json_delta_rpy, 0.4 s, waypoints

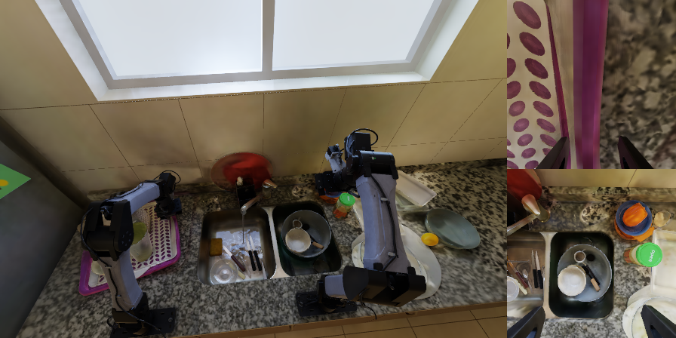R 278 -353 305, 46 1 -89, 2 -100 0, 92. L 397 278 26, 11 4 -99, 26 -97 -1, 47. Camera -122 -64 839, 69 -5 -72, -9 -100 -2

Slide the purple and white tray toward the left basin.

{"right": {"position": {"x": -0.1, "y": 0.1, "z": 0.1}}, "left": {"position": {"x": 3.0, "y": 0.0, "z": -3.2}, "rotation": {"roll": -0.1, "pitch": -0.8, "yaw": -0.1}}}
